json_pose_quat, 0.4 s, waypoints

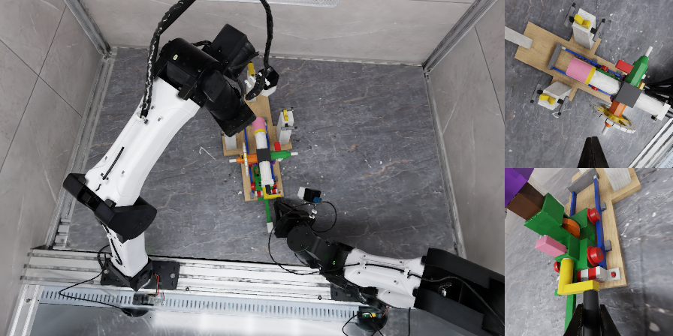R 199 -58 51, 75 46 -48, 14 -82 -56, 15. L 335 58 270, 17 -27 -95, -79 -61 2, 0. Camera 23 20 829, 34 1 -94, 6 -100 1
{"right": {"position": [0.199, -0.058, 0.051], "rotation": [0.295, -0.858, 0.060, -0.416], "gripper": 0.015}, "left": {"position": [0.335, 0.058, 0.270], "rotation": [0.082, 0.885, -0.436, 0.139], "gripper": 0.000}}

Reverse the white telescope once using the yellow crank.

{"right": {"gripper": 0.013}, "left": {"position": [0.293, -0.063, 0.211], "rotation": [0.009, 0.769, -0.628, 0.119]}}
